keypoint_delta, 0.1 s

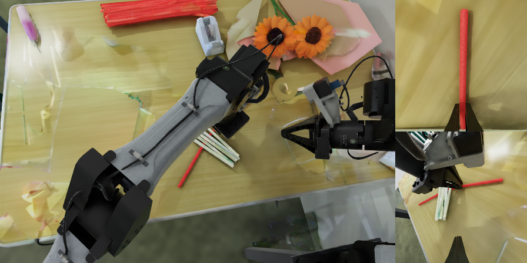R 242 544 215, -81 55 21, 53 54 65, 0. L 111 607 262, 16 98 14, 68 -1 -73, 9. Camera 621, 8 93 36, 100 -9 0

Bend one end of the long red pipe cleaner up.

R500500500500500500500500500 L499508499495500501501500494
